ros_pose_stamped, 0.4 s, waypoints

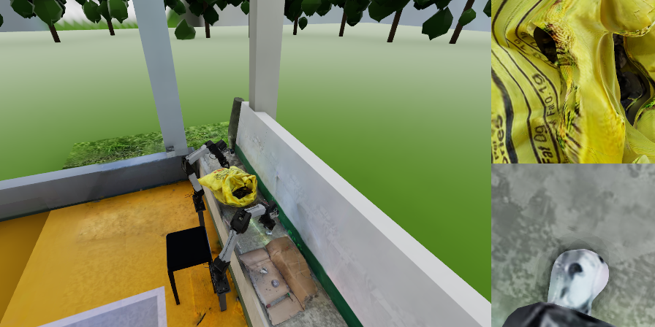R 437 -125 65, 23 11 -97, 35 -94 -2, 66. L 280 398 325, 49 -1 -87, -3 -100 -1, 95. Camera -127 -1185 1433, 28 78 -56, 94 -34 0
right_pose: {position: {x: 0.4370, y: -0.1252, z: 0.0646}, orientation: {x: -0.976, y: -0.177, z: -0.124, w: 0.034}}
right_gripper: {position: 0.0661}
left_pose: {position: {x: 0.2796, y: 0.3978, z: 0.3248}, orientation: {x: 0.967, y: -0.015, z: 0.256, w: 0.000}}
left_gripper: {position: 0.0946}

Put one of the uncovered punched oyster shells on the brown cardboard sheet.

right_pose: {position: {x: 0.3425, y: -0.2683, z: 0.0721}, orientation: {x: -0.973, y: -0.179, z: -0.138, w: 0.042}}
right_gripper: {position: 0.0619}
